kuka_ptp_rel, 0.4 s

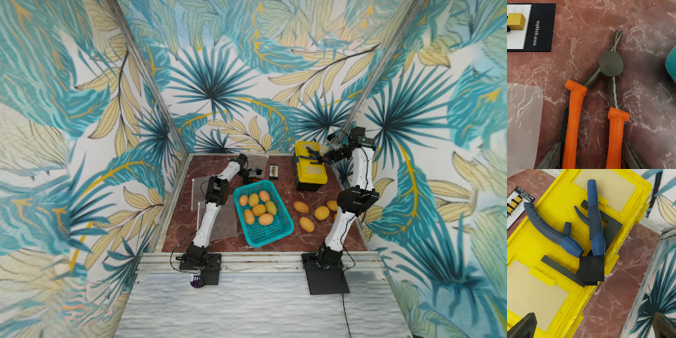R joints -19 124 143 -79 -17 -42, 492 -406 270, 52 14 -84, 45 -88 13, 93. L joints -18 154 136 -60 41 75, 484 28 14, -8 -66 -75, -99 13 -1, 47. Camera -107 58 905, 62 -2 -78, -1 -100 2

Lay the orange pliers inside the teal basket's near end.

R: GRIP(92.7)
L: PTP_REL {A1 0.41, A2 -13.48, A3 -11.43, A4 3.78, A5 -2.86, A6 -11.06}
L: GRIP(3.6)
